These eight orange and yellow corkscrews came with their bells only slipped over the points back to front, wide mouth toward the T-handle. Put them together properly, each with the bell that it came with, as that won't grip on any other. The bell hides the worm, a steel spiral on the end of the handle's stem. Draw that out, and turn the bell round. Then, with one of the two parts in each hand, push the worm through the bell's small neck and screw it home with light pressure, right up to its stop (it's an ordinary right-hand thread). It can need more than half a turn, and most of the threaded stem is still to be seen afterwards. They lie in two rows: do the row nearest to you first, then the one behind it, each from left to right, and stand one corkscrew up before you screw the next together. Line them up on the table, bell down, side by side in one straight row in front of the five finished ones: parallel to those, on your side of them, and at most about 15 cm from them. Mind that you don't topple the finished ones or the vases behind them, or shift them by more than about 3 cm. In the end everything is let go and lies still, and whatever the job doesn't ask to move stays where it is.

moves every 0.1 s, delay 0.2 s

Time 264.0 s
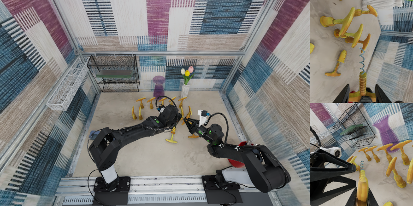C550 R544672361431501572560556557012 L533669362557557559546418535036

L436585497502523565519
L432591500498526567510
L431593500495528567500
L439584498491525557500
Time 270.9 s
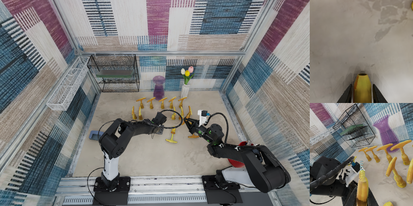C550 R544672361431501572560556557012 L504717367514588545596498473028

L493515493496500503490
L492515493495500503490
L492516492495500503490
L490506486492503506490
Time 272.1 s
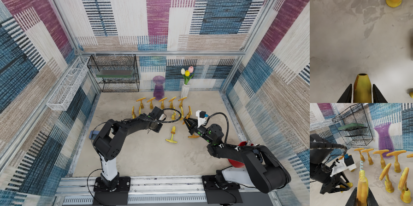C550 R544672361432502573571522567012 L502706366525591534579501439028

R489503490556501442490 L516442506529567492490
R489503489559502440490 L518436508537568491490
R489504488560502438490 L518433509544568489490
R489506487559502439490 L518433509549564489490
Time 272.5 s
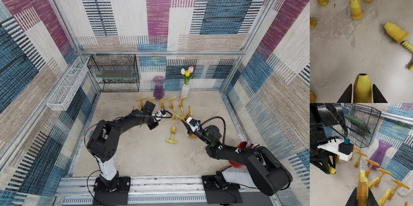C550 R539670358430500572563451561012 L502698368548584527533511406028

R490505487558502440490 L516433508551560488490
R491506488554502445490 L515435507551553488490
R491506488550502449490 L514437507551547488490
R492506490542501456490 L514443505546538489490
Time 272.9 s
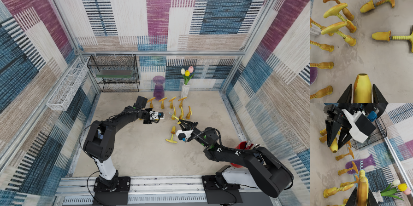C550 R533670354429500571518403518012 L503688372569569523482547413028

R493506490537501462490 L513447504541531490490
R495505492526501473490 L517454498530521491490
R496505492518500481490 L519460492521514493490
R499505494510500489490 L519467488514509494490
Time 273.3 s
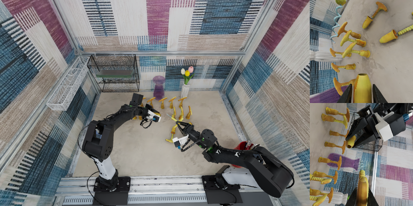C550 R530670351429501570480404481012 L505681374580556521464574443028

R500505495506500493490 L517471484509507495490
R501505496503500496490 L513476485506506495490
R500505496 L509479489504504496490
R500505496 L506480492504503496490
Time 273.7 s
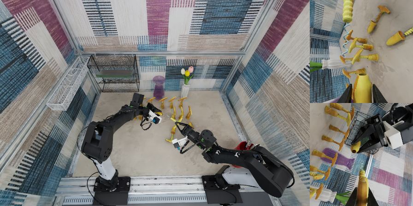C550 R529670351429501570472408473012 L509677372582552521462579451028

R500505496 L506480492504503496490
R500505496 L506480492503503496490
R500502497 L506479492503503496490
L505481493503503496490
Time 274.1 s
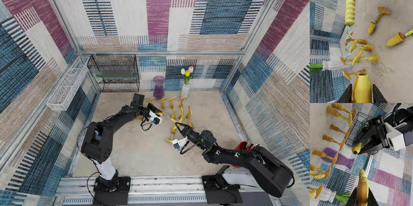C550 R529672350429502570470409473012 L509677372583552522463579452028

L504487495502502497490
L502495498
hold
hold
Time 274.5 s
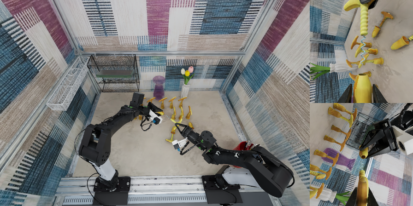C550 R529672350429502570470409472012 L510672370585548521464582456028

hold
L500502501
hold
L500502501
L500502501
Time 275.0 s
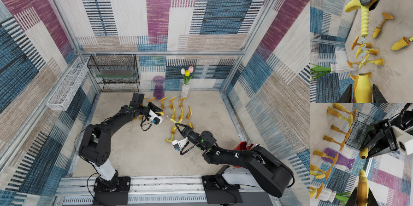C550 R529672350429502570470409472012 L510672370585548521464582456028

L500502501
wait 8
L501502500
L503503499499501500490
L504503498
L505503497500502500490
L504500498
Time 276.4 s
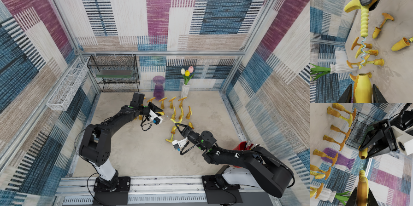C550 R529672350429502570470409472012 L511673370585548520464582455028

L502500499
hold
hold
hold
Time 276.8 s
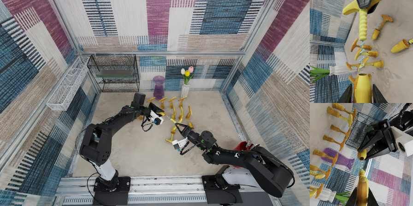C550 R529672350429502570470409472012 L512673369586548519464582456028

hold
L500500499
hold
L500499499
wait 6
L499499499
hold
hold
hold
hold
hold
L502499498
L504499496499501500490
L505499495
L507498494500502500490
L507498493
L507498494500502500490
L507498494
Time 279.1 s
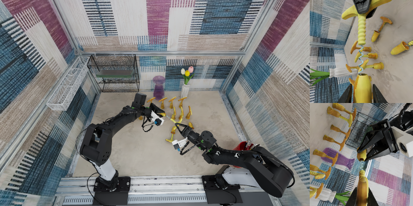C550 R529672350429502570470409472012 L513673368586548518463582457028

L507498494500502500490
L506498494
L506498494500502500490
L507498494
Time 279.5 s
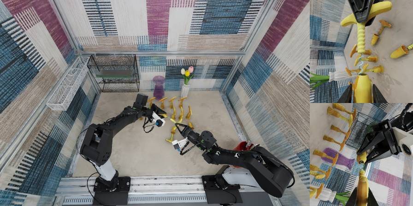C550 R529672350429502570470409472012 L516673366586548515462582458028

L506498494500502500490
L507498494
L506498494500502500490
L506498494
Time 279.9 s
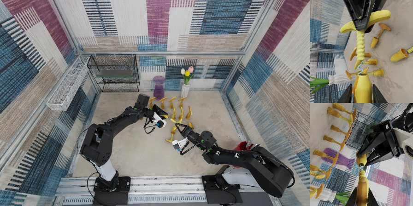C550 R529672350429502570470409472012 L517673364587548514461582458028

L506498494500502500490
L507498493
L507498493500502500490
L508498492
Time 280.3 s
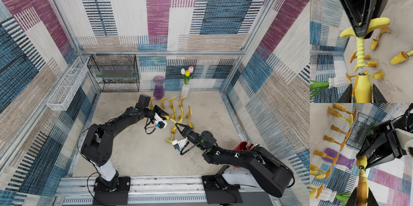C550 R529672350429502570470409473012 L519673363587548512460582459028

L507498493500502500490
L505498495
L506498494500502500490
L508498492
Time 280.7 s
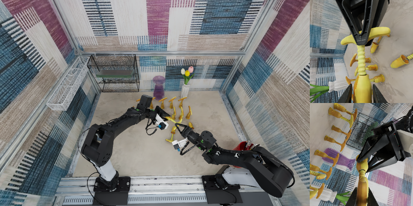C550 R529672350429502570470409473012 L521673361587548510459582460028

L509498490500503500490
R501498501 L511498489500504500490
R500498501 L500500500500500500490
R500498501
R500497501
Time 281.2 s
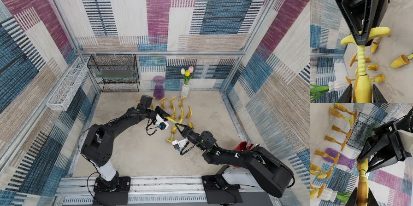C550 R529672350429503571470409473012 L521673361587548511459582460028

R500498501
R500497501497500504490 L504500496500501500490
R500497501493500508490 L507500493500503500490
R500497500483500518490 L509500491500503500490
R500496500474500526490 L510500489500504500490
R500496500468500532490 L510500489500504500490
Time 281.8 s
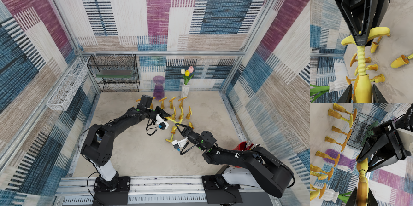C550 R529672350429502570476405479012 L521673361587548511459582461028

R500496501464500535490 L509500490499503500490
R500497501462500536490 L508501491499503500490
R499497501461500537490 L507501491499503500490
R499497501461500537490 L506501491499503500490
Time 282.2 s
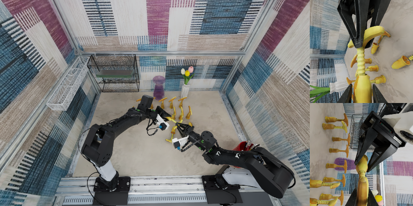C550 R530671350429501571507401509012 L522673361587548510459583462028

R499497502460500538490 L506501492
R499497502460499538490 L506500492
R499497502460499538490 L505500492498503500490
R498497502460499538490 L505500493498503500490
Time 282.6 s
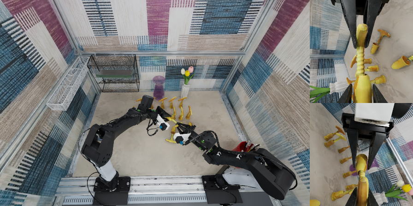C550 R530670350430501572541419541012 L522673360587549511458583462028

R498497502460498538490 L504499493498503499490
R498497502460498539490 L504499494
R497496502460498539490 L505498494499503499490
R497496502460498539490 L504498495
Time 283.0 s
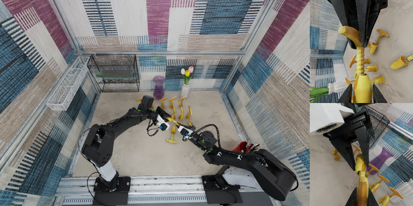C550 R531670350430501572565458563012 L522673360586549510458582461028

R500500500500500500490 L500500500500500500490
R500500500500500500490 L500500500500500500490
R500499501503500498490 L501498501
R501499501
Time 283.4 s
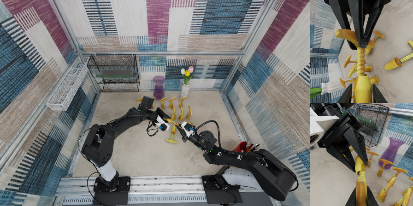C550 R531672350429503571568477569012 L521675359585552509457579457028

R500499501
R500499500500500500508 L506491497496504491490
L512483495493508482490
L514486497484512471490
R500502500 L514490498476516463490
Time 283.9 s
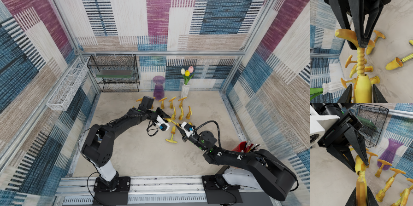C550 R531671350430502571569477569013 L522674359586550509458580456028

R499504500 L510507497473514467490
R498504499 L505518495475511475490
R497502499 L501510497485507484490
R497500500 L499502499492505491490
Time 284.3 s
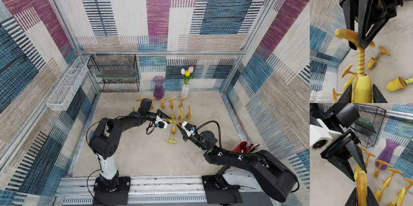C550 R532672350431503572569476568013 L525681359597524491475574437028

R498497501501500501490 L498496501497502495490
R498497501 L497495502499501497490
R498499501500500500489 L497497502499501497490
R498500501500500500489 L497498501
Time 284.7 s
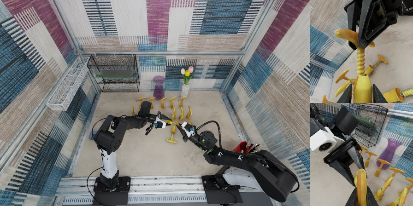C550 R532672350430503571569476569012 L525682358597518487478571433028

R498500501500500500489 L497498501
R498500501 L497498502499501498517
R498500501 L497498502499501498517
R498500501 L497498501499501498515
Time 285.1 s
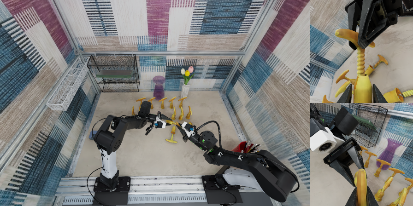C550 R532672350430503571569476569012 L525682358598518487478571433029

R498502501 L495502510500497500500
R499502501 L494504514501494501500
L495505513500494502500
R501510501495501498490 L475502517496491504500
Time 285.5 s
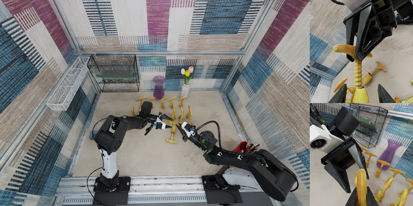C550 R531672350429502571568476569012 L526680354597514480476571434044

R502521502489502496490 L457499519491488506500
R503532504477505494490 L455495517482481507500
R504540507467508492490 L463487510477476506500
R505538510457514491490 L470481504469470503500
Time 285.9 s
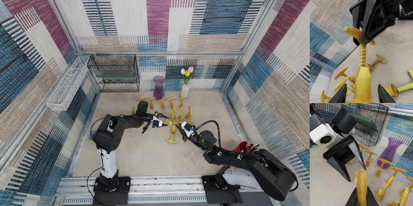C550 R531673351430506571569479569012 L518682360598516488480565427044

R507539511449519490490 L471479506464463499500
R508541513443526487490 L465476510459457491500
R511545512440531483490 L459473515457451484500
R512550512440535478490 L456470515458450475500
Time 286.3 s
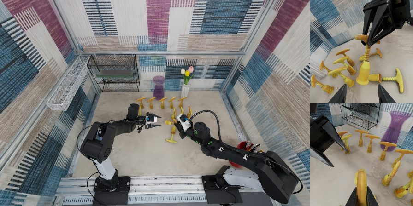C550 R528675359441536572578504562012 L506679359597521513506532405044

R515549509442537475490 L455468514461451468500
R515543510451536473490 L456469512467455462500
R514537511458533472490 L458470511472459459500
R512535520467526474490 L464474509479466462500
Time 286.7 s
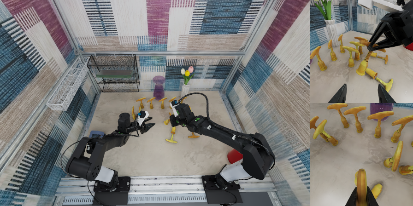C550 R523681371469576557594516529012 L494676359586517548551483415044

R509534530474521477490 L469475507485472466500
R511533535482514483490 L478478506493481476500
R514531538488509488490 L486482504498487485500
R522527528492507491490 L491482504503492492500
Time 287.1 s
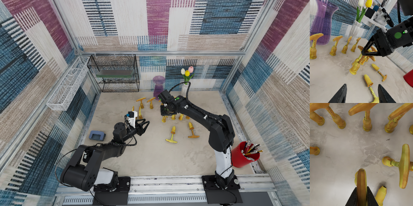C550 R515688387491590543600506507012 L485676359573509568561447441044

R521522522495505494490 L494484503505494496500
R518521506495502494490 L495484502506496498500
R514521499495501494490 L496485501506496498500
R513521495495500494490 L497486501506497499500
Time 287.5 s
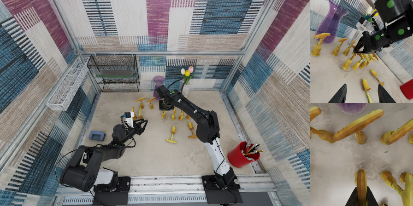C550 R518693397496591541600504500012 L484675360570507571560442446044

R514522494494500494490 L497486501506497499500
R514522493494500493490 L498488501506498500500
R514519493494500494490 L499492501504498500500
R513519493494500494490 L500497500
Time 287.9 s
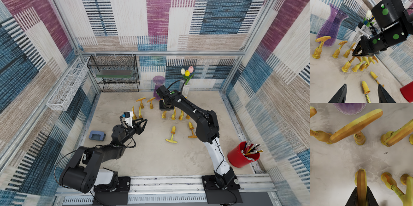C550 R518694397496591541600504500012 L483672361569503573561443445044

R514519494494500494490
R513518493494500494490
R513518493494500494490
R512517493495500494490
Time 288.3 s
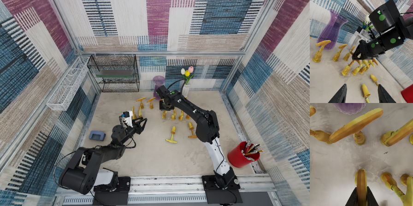C550 R518694397496591541600504500012 L483671361568502574561443445044

R511512495496500495490
R508506497498500497490
R508505498498500497490
R508505498498500497490
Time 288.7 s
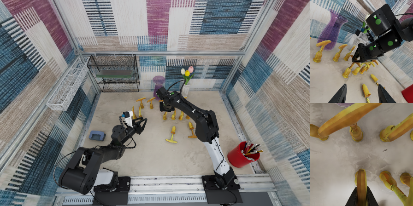C550 R519697396498592538600502501012 L483671361568502574562444445044

R507505498498501497527
R507505498498501497527
R506504498498501498521
hold
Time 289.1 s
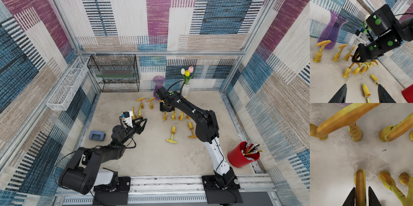C550 R521698395501593536600499500037 L483671361568502574562444445044

R495496500
R494495501
R498488494499500500500
R503481487497500498500
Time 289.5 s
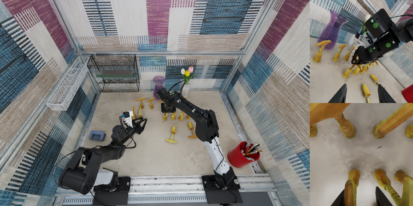C550 R523700395502594535600497500038 L483671361568502574562444445044

R499463488500501501500
R494449490505502504500
R494450471503505506500
R497454449501508506500
